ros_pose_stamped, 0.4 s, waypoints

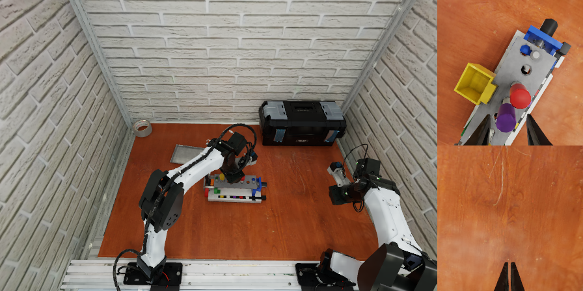R 248 -363 133, 36 7 -93, 17 -99 -1, 3. L 335 6 121, 15 -29 -95, -89 -46 0, 38. Camera -118 80 895, 62 0 -78, 0 -100 1
right_pose: {position: {x: 0.2483, y: -0.3626, z: 0.1328}, orientation: {x: -0.979, y: -0.082, z: -0.186, w: 0.018}}
right_gripper: {position: 0.0026}
left_pose: {position: {x: 0.3345, y: 0.0064, z: 0.1211}, orientation: {x: 0.844, y: -0.510, z: 0.140, w: 0.086}}
left_gripper: {position: 0.0382}

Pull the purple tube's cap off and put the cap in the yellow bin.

right_pose: {position: {x: 0.2487, y: -0.3626, z: 0.1329}, orientation: {x: -0.978, y: -0.088, z: -0.188, w: 0.016}}
right_gripper: {position: 0.0029}
left_pose: {position: {x: 0.3367, y: 0.0050, z: 0.1150}, orientation: {x: 0.842, y: -0.512, z: 0.147, w: 0.087}}
left_gripper: {position: 0.0379}
